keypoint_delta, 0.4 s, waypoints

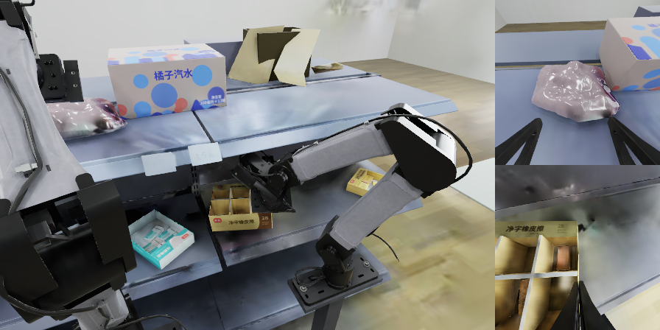R 64 507 623, 4 73 68, 100 -8 2, 3. L -357 150 485, -31 52 79, 93 2 35, 92. Camera 583, 0 52 85, 100 0 0

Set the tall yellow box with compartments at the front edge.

R552498465502506493493505496 L500500500
